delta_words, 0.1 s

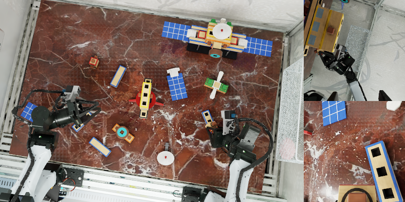R 237 1273 113, -43 73 52, 89 44 11, 31. L -196 1123 176, 95 5 30, -6 -95 32, 39. Camera 1361, 0 98 17, 100 0 0

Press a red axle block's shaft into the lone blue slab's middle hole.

R right 34 up 15 away 15 tipaway 21 ccw 5 tipright 12 close 31 L right 0 close 1
